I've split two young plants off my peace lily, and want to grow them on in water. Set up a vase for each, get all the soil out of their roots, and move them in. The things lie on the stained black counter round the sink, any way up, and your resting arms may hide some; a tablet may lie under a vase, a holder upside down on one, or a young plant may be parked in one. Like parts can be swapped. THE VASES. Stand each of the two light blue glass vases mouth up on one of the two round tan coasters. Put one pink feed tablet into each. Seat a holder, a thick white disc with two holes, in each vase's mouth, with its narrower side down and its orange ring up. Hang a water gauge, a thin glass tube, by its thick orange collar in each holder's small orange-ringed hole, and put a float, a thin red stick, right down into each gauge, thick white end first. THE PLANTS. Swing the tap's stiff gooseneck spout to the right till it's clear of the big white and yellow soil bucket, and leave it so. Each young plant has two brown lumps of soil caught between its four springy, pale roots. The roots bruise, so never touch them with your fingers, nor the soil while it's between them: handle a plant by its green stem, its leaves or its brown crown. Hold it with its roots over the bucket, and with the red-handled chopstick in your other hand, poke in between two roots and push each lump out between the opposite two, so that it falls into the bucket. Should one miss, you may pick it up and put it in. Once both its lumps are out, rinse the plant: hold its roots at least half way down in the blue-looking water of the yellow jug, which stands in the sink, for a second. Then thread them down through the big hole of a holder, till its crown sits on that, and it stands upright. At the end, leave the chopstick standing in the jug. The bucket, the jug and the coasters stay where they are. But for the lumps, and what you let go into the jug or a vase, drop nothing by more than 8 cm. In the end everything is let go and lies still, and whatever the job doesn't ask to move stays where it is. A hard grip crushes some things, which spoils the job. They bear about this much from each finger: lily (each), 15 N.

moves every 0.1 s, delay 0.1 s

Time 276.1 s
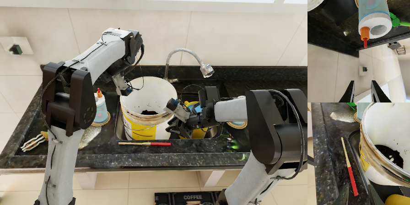C546 R518648360426563523530500595032 L451617397438570536448497415028

R482523490499491502500
R488524491497495502500
R491523488496496502500
R492520487495496502500
R492518487495497501500
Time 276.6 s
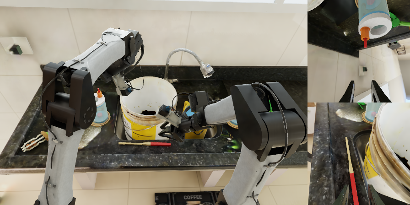C546 R512654360424562519522497597032 L451617397438570536448497415028

R492517488496497501500
R493517488495497501500
R495518487494498501500
R495517488495498501500
R495513488495498501500
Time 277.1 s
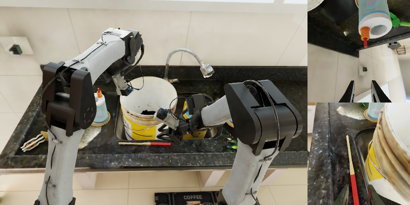C546 R511658360423562518520497598032 L451617397438570536448497415028

R496512487494498501500
R497510488495499501500
R497509488495499501500
R497509488495499501500
R497509488495499501500
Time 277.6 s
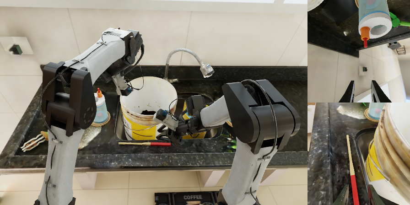C546 R510659359423562517520497598032 L451617397438570536448497415028

R498507491496499501500
R498504494497499501500
R499501497
hold
hold
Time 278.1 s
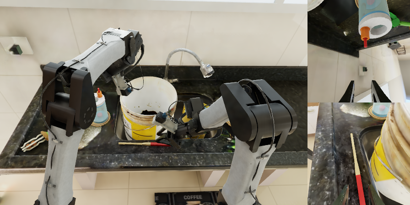C546 R510661357423562514519501598032 L451617397438570536448497415028

hold
hold
R496510501
R492518502
R491519501
R493517501
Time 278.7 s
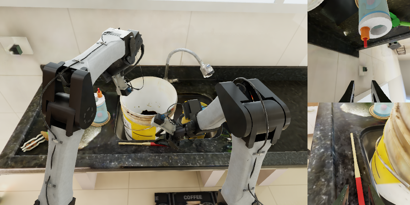C546 R508664357422561514518501598032 L451617397438570536448497415028

R495514503
R496513504
R497510504
R498509504
R498508505501501498500
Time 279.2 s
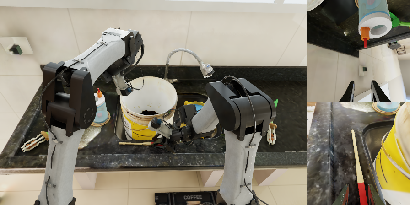C546 R505669356421561512517503598032 L451617397438570536448497415028

R498509505
R497508506
R497507508503501499500
R498505507
R500504506
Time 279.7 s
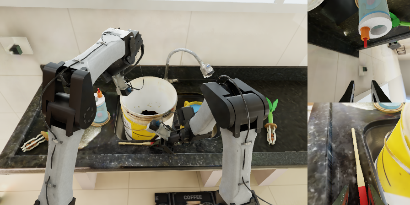C546 R504672357421560512517502599032 L451617397438570536448497415028

R501504504
R501504504
R501504504501501498468
R501504504500501498468
R501502505501501498490
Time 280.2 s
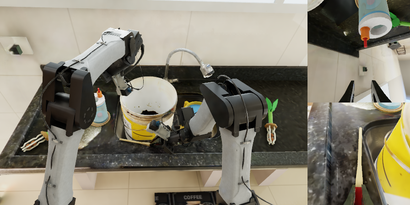C546 R503673356421560512517502599010 L451617397438570536448497415028

R501501505501501498490
R501501505501501498490
R501501505
R501501504
R501501503
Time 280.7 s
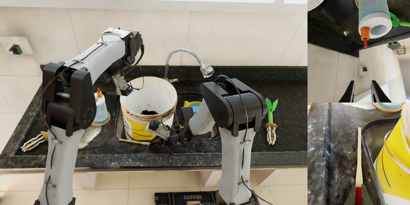C546 R503673357421560512517502599010 L451617397438570536448497415028

R501500502
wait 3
L490505496501494496500
L480510491501487491500
L474515487502482487500
L469517485502478485500
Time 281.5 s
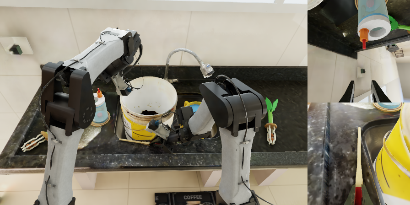C546 R503673357422561512517502599010 L449618397439572532453500412028

L471519482503478484500
L474518482503478483500
L475517481503478483500
L476515482504478483500
L476515481504478483505
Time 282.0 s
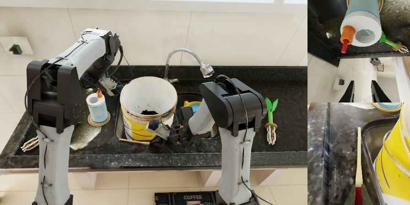C546 R503673357422561512517502599010 L437626391447583517480508402028

L477515482504478482505
L477516484504478482500
L478516484504478482500
L478517484504478482500
L479516484504478482500
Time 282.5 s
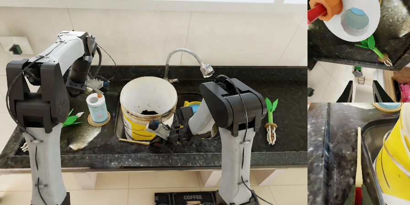C546 R503673357422561512517502599010 L425632385460592506511511401032

L480515484504479482500
L480515485504479482500
L481515485504479482500
L481515485505479483500
L482515485504479483505
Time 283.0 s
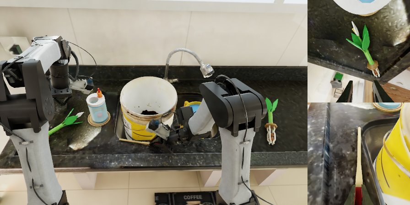C546 R503673357422561512517502599010 L414638380479598501541509409032

L482515485504479482505
L482518486504479482500
L483524486504479482500
L491520490502485486500
L500523493501491490500
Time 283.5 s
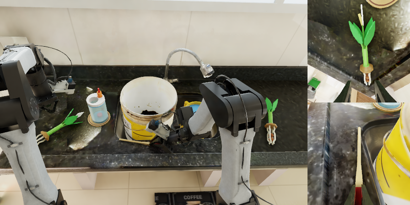C546 R503673357422561512517502599010 L404643375497600503565504424037

L505527497500495493500
L506531495499497493500
L504529494498497494500
L503528493497497495500
L502527493497498495500
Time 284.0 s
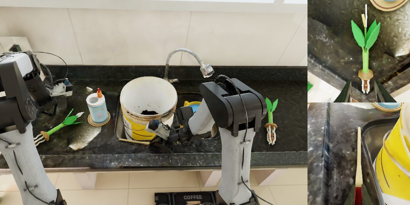C546 R503673357422561512517502599010 L403648375501600506569504428037

L502528493496498495500
L502528492496498495500
L502528492496498496500
L502527492497498496500
L502523492497498496500
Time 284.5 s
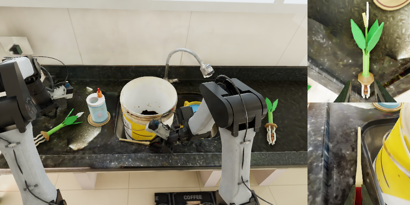C546 R503673358422561513517501599010 L403652375502600507570503429037

L502521491496498496500
L502518492496498496500
L503518492496498496500
L503518492496498496500
L503517492497498496500
L502515493497499497500
